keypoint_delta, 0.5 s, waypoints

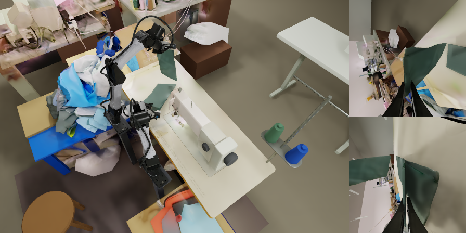R -163 1157 879, 43 36 83, -15 93 -33, 3. L -74 862 1122, 32 70 65, -10 70 -70, 10. Camera 1197, 0 83 56, 100 0 0

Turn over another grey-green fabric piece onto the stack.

R500500500500504498501495501 L519506500498486516502498499
